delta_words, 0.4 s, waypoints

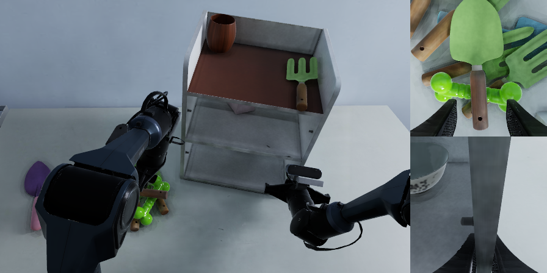R 298 660 504, 15 43 89, 99 -1 -17, 11. L -94 602 454, -20 98 8, 22 -3 97, 46. Camera 728, 6 71 70, 100 -8 0

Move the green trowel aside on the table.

R close 11 L left 7 down 71 tipnear 2 ccw 2 tipleft 2 close 14
